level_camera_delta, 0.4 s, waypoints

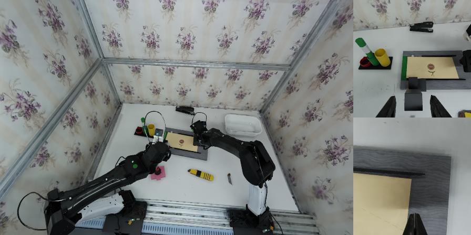R 161 826 509, 6 88 47, 99 0 -12, 0. L -66 660 389, 17 51 84, 98 -1 -20, 44. Camera 889, 1 76 65, 100 -1 0

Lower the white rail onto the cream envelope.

L502497504502500499495
